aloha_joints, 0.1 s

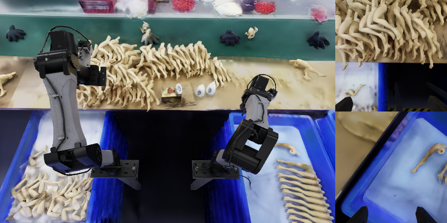R joints -27 77 51 -41 24 23, 235 -421 114, 13 -51 -85, -83 -53 19, 60. L joints 13 76 99 -84 6 11, 273 276 318, 48 1 -88, 0 -100 -1, 92. Camera -162 -7 884, 46 0 -89, 0 -100 1
[0.218, 1.322, 1.735, -1.473, 0.101, 0.191, 1.00, -0.474, 1.342, 0.892, -0.714, 0.419, 0.397, 0.65]

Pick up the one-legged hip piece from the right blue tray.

[0.218, 1.322, 1.735, -1.473, 0.101, 0.191, 1.00, -0.575, 1.530, 0.715, -0.266, 0.680, 0.705, 0.65]
